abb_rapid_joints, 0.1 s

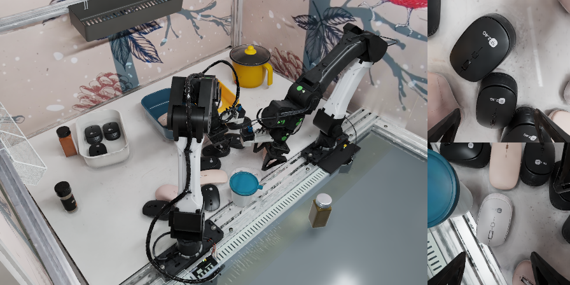R joints 82 70 39 -32 10 18, 64 -37 77, 22 41 -89, 88 -47 0, 79. L joints -49 110 79 -51 12 57, 230 -3 56, -7 -23 -97, -96 27 0, 88. Camera -421 578 859, 55 -48 -68, -66 -75 -1
T_ROB_R: MoveAbsJ [82.2,70.1,38.5,-32.3,9.9,18.2], vmax, fine, tool0;
T_ROB_R: g_MoveTo 79.5;
T_ROB_L: MoveAbsJ [-49.0,110.2,79.2,-51.2,11.5,56.7], vmax, fine, tool0;
T_ROB_L: g_MoveTo 87.7;

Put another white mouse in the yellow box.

T_ROB_R: MoveAbsJ [82.1,71.8,37.2,-27.4,10.0,18.1], vmax, fine, tool0;
T_ROB_R: g_MoveTo 80.2;
T_ROB_L: MoveAbsJ [-49.0,113.7,74.9,-41.7,11.5,55.1], vmax, fine, tool0;
T_ROB_L: g_MoveTo 88.2;
